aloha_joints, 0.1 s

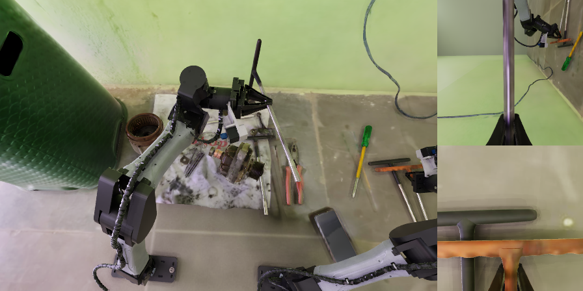R joints -56 145 126 -50 -21 -63, 369 -666 25, 49 -7 -87, 14 -98 15, 14. L joints -19 121 95 37 74 80, 438 -91 315, -6 -100 5, 2 -5 -100, 10. Camera 148 2 756, 35 4 -93, 8 -100 -1
[-0.330, 2.106, 1.660, 0.642, 1.298, 1.401, 0.11, -0.975, 2.532, 2.194, -0.873, -0.372, -1.093, 0.15]

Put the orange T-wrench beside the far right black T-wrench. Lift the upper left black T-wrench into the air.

[-0.330, 2.106, 1.660, 0.643, 1.298, 1.400, 0.00, -0.974, 2.532, 2.193, -0.877, -0.382, -1.095, 0.00]
